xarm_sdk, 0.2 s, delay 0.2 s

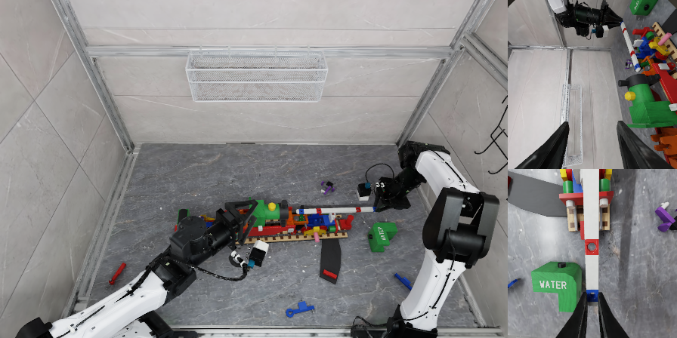R 370 -340 108, -3 26 -96, 100 5 -2, 14. L 258 63 262, 67 -74 -10, -9 6 -99, 61. Camera -120 65 888, 64 -1 -77, 0 -100 1
right.set_servo_cartesian([370.2, -340.5, 108.0, -178.9, -15.2, 92.4])
right.set_gripper_position(124)
left.set_servo_cartesian([258.0, 63.4, 261.8, -95.7, -1.5, -137.8])
left.set_gripper_position(548)

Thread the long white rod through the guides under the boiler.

right.set_servo_cartesian([364.8, -338.7, 121.7, -180.0, -14.7, 93.7])
right.set_gripper_position(0)
left.set_servo_cartesian([258.1, 63.2, 261.5, -95.8, -1.5, -137.8])
left.set_gripper_position(550)
